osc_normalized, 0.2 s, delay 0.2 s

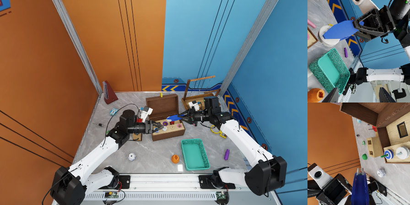R 289 -92 261, 25 87 -43, -16 -40 -90, 19. L 215 29 271, 14 -97 -20, -40 -24 88, 51. Camera -127 59 879, 65 1 -76, 0 -100 -1

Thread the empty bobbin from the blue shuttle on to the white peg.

[-0.073, -0.073, -0.072, -0.003, -0.001, 0.005, 1.00, 0.027, -0.129, -0.055, 0.214, -0.284, -0.283, -0.11]
